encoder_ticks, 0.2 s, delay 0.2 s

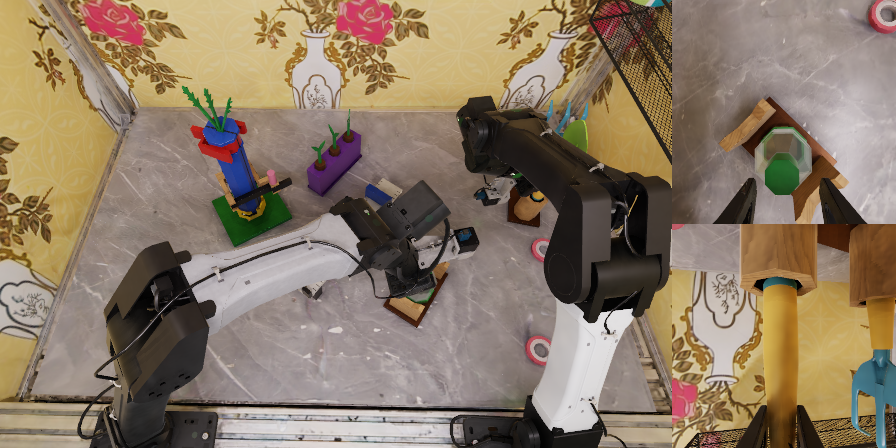R joints 8 125 100 -61 66 -95, 447 -397 156, 16 -90 -41, 98 18 0, 19. L joints -57 120 97 -40 11 20, 257 -138 107, 9 -47 -88, -98 -19 0, 45. Camera 10 -9 726, 49 3 -87, 2 -100 -2
2135,3466,3181,1359,2797,966,19,1404,3414,3157,1591,2176,2278,45

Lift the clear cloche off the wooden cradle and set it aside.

2130,3481,3147,1413,2781,956,0,1401,3432,3159,1625,2168,2270,46
